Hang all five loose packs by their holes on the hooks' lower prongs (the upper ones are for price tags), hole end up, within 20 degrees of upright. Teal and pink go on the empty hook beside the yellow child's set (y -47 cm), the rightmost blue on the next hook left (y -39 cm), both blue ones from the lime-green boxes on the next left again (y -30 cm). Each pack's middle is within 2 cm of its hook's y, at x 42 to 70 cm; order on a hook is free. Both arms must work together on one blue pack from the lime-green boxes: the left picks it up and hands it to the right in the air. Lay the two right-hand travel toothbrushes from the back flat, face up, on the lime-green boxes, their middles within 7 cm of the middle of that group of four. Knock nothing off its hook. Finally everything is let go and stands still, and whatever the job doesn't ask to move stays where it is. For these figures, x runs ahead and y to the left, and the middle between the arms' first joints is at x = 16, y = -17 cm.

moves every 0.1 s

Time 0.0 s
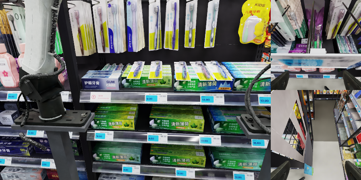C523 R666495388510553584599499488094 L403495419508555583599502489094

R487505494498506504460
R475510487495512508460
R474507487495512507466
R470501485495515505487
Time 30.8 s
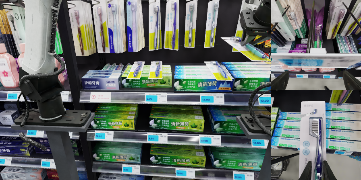C523 R584529395499578563600506495020 L402495419508555583599502489094

R530501479504503497490
R531496481508506495490
R528493482511506493490
R512483472512501493490
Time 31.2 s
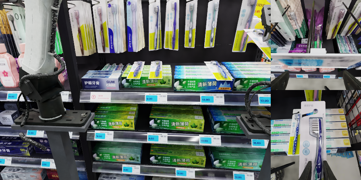C523 R596524390513569571598501481020 L402495419508555583599502489094

R501474462513498494490
R491463455515495496490
R489453454518496497490
R489454457520497499490
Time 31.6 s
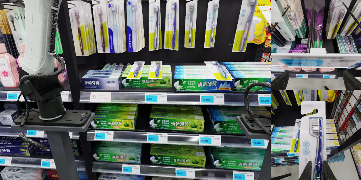C523 R596510377517553583598500480020 L402495419508555583599502489094

R489459461520497500490
R491472480516497501490
R493481498513497501490
R495492506508497501490
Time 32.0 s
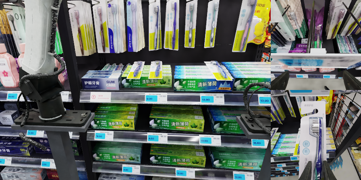C523 R595502370518541589598501480020 L402495419508555583599502489094

R495493507507497501490
R495493506507497501490
R495494505507497502490
R495494505506497502490
R495494505506497501490
R495494505506497501490
R495494505506497501490
R495494505506497502490
R495494505506497502490
R496494505506497501490
R496494505506497501490
R496494505506497501490
R496491506508497501490
R495488507510497501490
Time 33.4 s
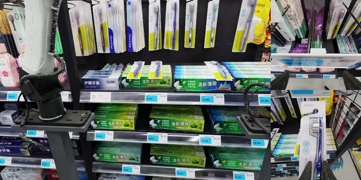C523 R595501371517540590598501481020 L402495419508555583599502489094

R496487511511497501490
R497488513510497501490
R497489513510497501490
R497490514509498501490
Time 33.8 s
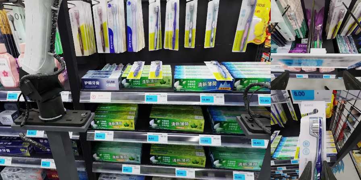C523 R595500373516537591598501482020 L402495419508555583599502489094

R497491514509498502490
R497491515509498501490
R497491514509498501490
R496491511508498502490
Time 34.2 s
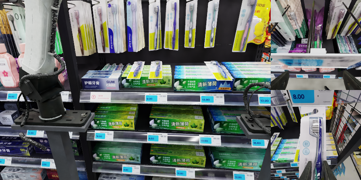C523 R596500375517535592598502481020 L402495419508555583599502489094

R496491509507497501490
R496492507507497501490
R496493506506497501490
R496494506506498502490
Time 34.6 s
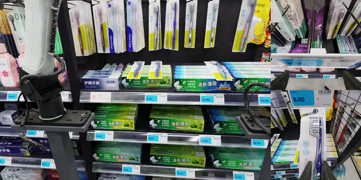C523 R596499376517534593598502481020 L402495419508555583599502489094

R496494506506498502490
R496494506506498502490
R496494506505497501490
R496494506505497501490
R496494506505497502490
R496494505505498502490
R496494505505498502490
R496494505505498502490
R496494505505498502490
R497494508505496498490
R497494511504495495490
R498494514504496495490
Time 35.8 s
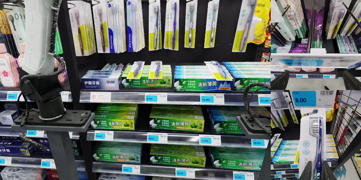C523 R595499376516533593599501483020 L402495419508555583599502489094

R498495517504497496490
R499495519504497498490
R499495519504497498490
R498495517503497499490
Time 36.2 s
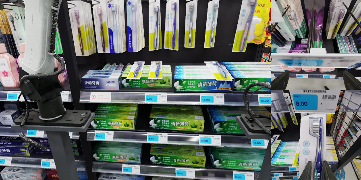C523 R596499379516532593599499484020 L402495419508555583599502489094

R498497517503497499490
R498496517503497499490
R498495516504497499490
R498494513504498499490
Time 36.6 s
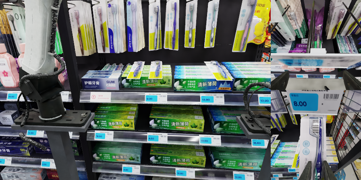C523 R596499382516533593599498483020 L402495419508555583599502489094

R498495510504497499490
R497495509504497499490
R496496508504497500490
R500496508504499500490
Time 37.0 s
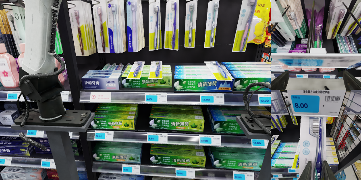C523 R596499382516533593599498484020 L402495419508555583599502489094

R498496508503498500490
R496496508503497500490
R499496507504499500490
R498496507504498500490
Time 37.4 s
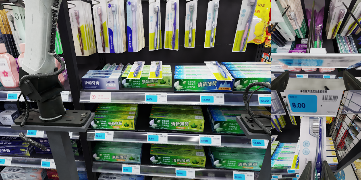C523 R596499383516533593599498483020 L402495419508555583599502489094

R496496507504496500490
R498496507504498500490
R500496506504500500490
R499496507504500500490
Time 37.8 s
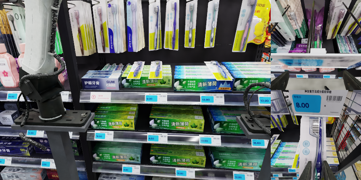C523 R596499383515533593599498484020 L402495419508555583599502489094

R498496507504499500490
R496496507504497500490
R495496507504496500490
R496496507504496500490
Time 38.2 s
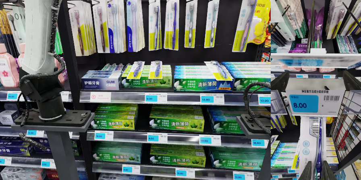C523 R596499383516533593599498484020 L402495419508555583599502489094

R497496507504497500490
R498496507504498500490
R500496507504500500490
R499496507504499500490
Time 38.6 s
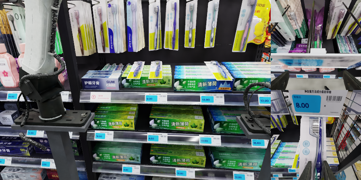C523 R596499383515533593599498484020 L402495419508555583599502489094

R499496507504499500490
R497496507504498500490
R498496507504498500490
R497496507504497500490
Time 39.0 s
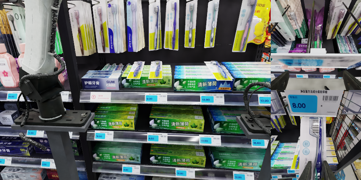C523 R596499383516533593599498484020 L402495419508555583599502489094

R496496507504497500490
R498496507504498500490
R499496506504499500490
R498496507504498500490
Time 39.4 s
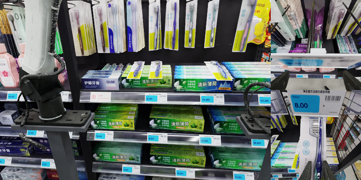C523 R596499383516533593599498484020 L402495419508555583599502489094

R498496507504498500490
R498496507504498500490
R499502512507499502490
R500509518510500504490
R501511523512500505490
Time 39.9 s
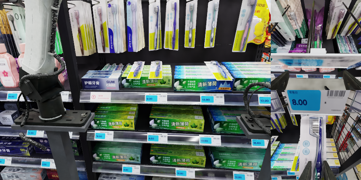C523 R596501386515530594599499484020 L402495419508555583599502489094

R500509523513500505490
R501508526512500504490
R501507527512499503490
R501507527512499502490
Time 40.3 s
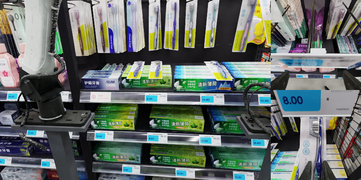C523 R597504394515520597599502484020 L402495419508555583599502489094

R502507527512499501490
R501507527514499500490
R501508527515499500490
R499505518511499501490
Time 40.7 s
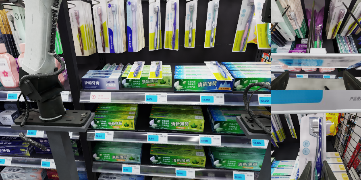C523 R598506402515509598599503484020 L402495419508555583599502489094

R499502509507499501490
R498500503504499501523
R499500503504499501523
R499500502504499501516
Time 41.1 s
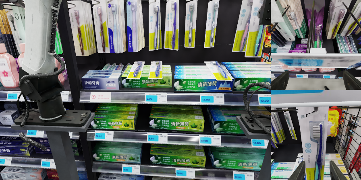C523 R598507403515508599599503484042 L402495419508555583599502489094

R499498502504499501500
R498497502504499501500
R498496502505499501500
R498508500498499502500
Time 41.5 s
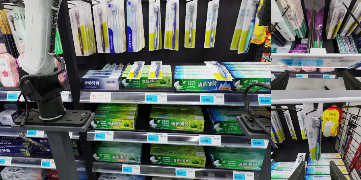C523 R598508403515508599599503484042 L402495419508555583599502489094

R498519498492499503500
R494534495486497502500
R489544493482495500500
R488539493484495499500
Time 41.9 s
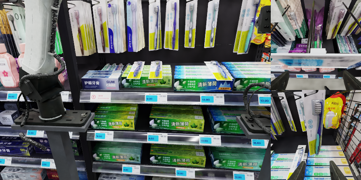C523 R596516402512521597599502487042 L402495419508555583599502489094

R485540496482494500500
R485541500479495500500
R483543508476496502500
R481542513475498504500
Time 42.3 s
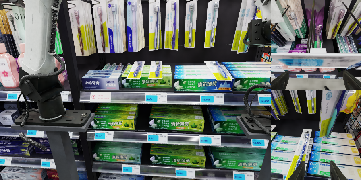C523 R589530403504544590600499496042 L402495419508555583599502489094

R482532517479502505500
R482521520484505505500
R483511524490508505500
R485503526495509505500
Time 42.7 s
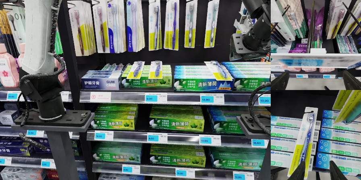C523 R583543407504568573600497497042 L402495419508555583599502489094

R487498525500510505500
R493491519505508505500
R493491517506507504500
R494491516506507504500
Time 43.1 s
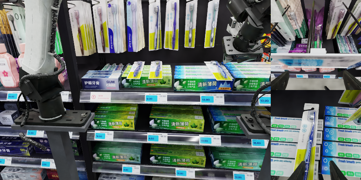C523 R580546410507572569600498492042 L402495419508555583599502489094

R492493516504506503500
R493495515503506503500
R494494513504505503500
R494492513505505503500
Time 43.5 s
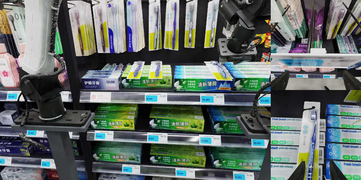C523 R578548413510574566599497489042 L402495419508555583599502489094

R493493513505504502500
R493494513504504502500
R495493511504504502500
R497491509505504503500
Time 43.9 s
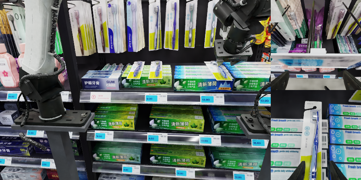C523 R577549414511575565599496487042 L402495419508555583599502489094

R497490508506503503500
R498490507505502502500
R498490506505502502500
R498491506505502502500
R498491506505502502500
R498491506505502502500
R498491505505502502500
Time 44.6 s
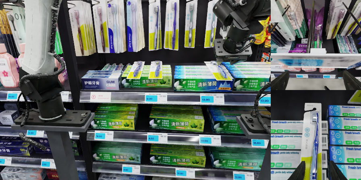C523 R577549415511575566599497486042 L402495419508555583599502489094

R498491505505502502500
R498492505504502502500
R498493505504501502500
R498493504503501502500
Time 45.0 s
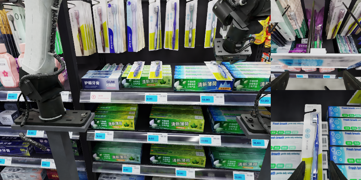C523 R577548415511574566599498486042 L402495419508555583599502489094

R499493504503501501500
R499494504503501501500
R499494503503501501500
R499495503503501501500
R499495503503501501500
R499495503503501501500
R499495503503501501500
R499495503503501501500
R499495503
R499496502
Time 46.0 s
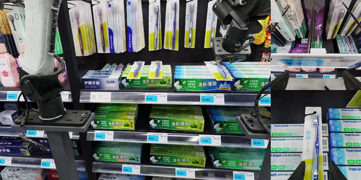C523 R577547416512573568599498485042 L402495419508555583599502489094

R499497501
R499497501
R500497501
R500497501
R500498501
R500498501
R500498501
R500498500
R500498500
R500498500
hold
R501503504496500501500
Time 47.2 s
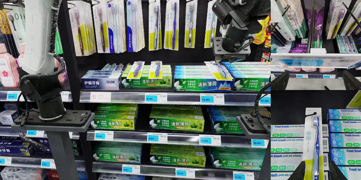C523 R576547416512572568599499485042 L402495419508555583599502489094

R502509509492499502500
R502515512488499502500
R501522511485497503500
R498523511484495503500
